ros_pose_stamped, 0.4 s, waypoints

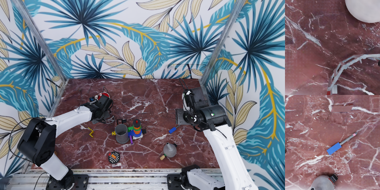R 232 -267 289, 50 1 -87, 1 -100 0, 60. L 351 188 86, 45 21 -87, 49 -87 4, 3. Camera -109 -65 883, 62 -1 -78, 0 -100 1
right_pose: {position: {x: 0.2317, y: -0.2673, z: 0.2885}, orientation: {x: -0.967, y: -0.006, z: -0.256, w: 0.001}}
right_gripper: {position: 0.0595}
left_pose: {position: {x: 0.3508, y: 0.1884, z: 0.0859}, orientation: {x: -0.934, y: -0.249, z: -0.252, w: 0.047}}
left_gripper: {position: 0.0028}

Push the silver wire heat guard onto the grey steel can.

right_pose: {position: {x: 0.2317, y: -0.2673, z: 0.2885}, orientation: {x: -0.966, y: -0.006, z: -0.257, w: 0.001}}
right_gripper: {position: 0.0599}
left_pose: {position: {x: 0.3438, y: 0.1963, z: 0.0830}, orientation: {x: -0.933, y: -0.249, z: -0.251, w: 0.064}}
left_gripper: {position: 0.0000}
